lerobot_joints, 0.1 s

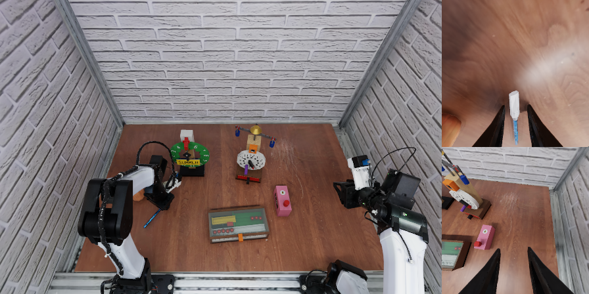R joints -24 48 50 -46 -27 -24, 258 -337 241, 77 15 -63, 19 -98 0, 43. L joints -3 101 56 -44 1 31, 290 285 13, 0 -1 -100, -57 -82 1, 34. Camera -108 50 896, 62 0 -79, 0 -100 0
{"right_j1.pos": -23.5, "right_j2.pos": 47.6, "right_j3.pos": 50.1, "right_j4.pos": -46.5, "right_j5.pos": -26.9, "right_j6.pos": -23.6, "right_grip.pos": 45, "left_j1.pos": -3.0, "left_j2.pos": 101.5, "left_j3.pos": 56.3, "left_j4.pos": -44.1, "left_j5.pos": 0.7, "left_j6.pos": 31.0, "left_grip.pos": 36}

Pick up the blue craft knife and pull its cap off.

{"right_j1.pos": -23.5, "right_j2.pos": 47.6, "right_j3.pos": 50.1, "right_j4.pos": -46.5, "right_j5.pos": -26.9, "right_j6.pos": -23.6, "right_grip.pos": 44, "left_j1.pos": -3.0, "left_j2.pos": 101.7, "left_j3.pos": 56.6, "left_j4.pos": -43.8, "left_j5.pos": 0.4, "left_j6.pos": 30.9, "left_grip.pos": 35}
